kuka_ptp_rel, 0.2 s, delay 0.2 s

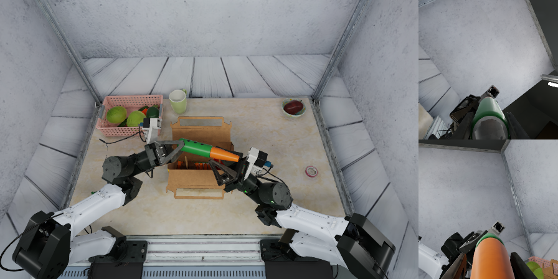R joints 50 61 20 76 -10 23, 182 -45 381, 40 73 56, 92 -32 -23, 47. L joints -29 68 32 70 44 -88, 220 46 384, 18 -90 39, -51 25 82, 35. Camera -140 -36 950, 55 1 -83, 0 -100 -2

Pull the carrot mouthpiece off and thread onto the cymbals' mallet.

R: PTP_REL {A1 -0.04, A2 -0.23, A3 -0.19, A4 -0.11, A5 0.07, A6 0.05}
R: GRIP(0.0)
L: PTP_REL {A1 0.07, A2 -0.10, A3 0.07, A4 -0.02, A5 0.03, A6 -0.03}
L: GRIP(0.0)
